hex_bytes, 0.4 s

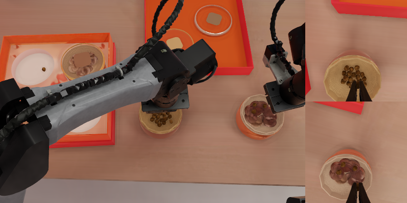R 290 635 272, -2 98 18, 97 -3 25, 6. L 25 647 272, 1 98 20, 100 -2 7, 7. Camera 725, 0 92 39, 100 0 0

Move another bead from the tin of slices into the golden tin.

800800800800800800FFF8027FE80E8067EC7FDFFF
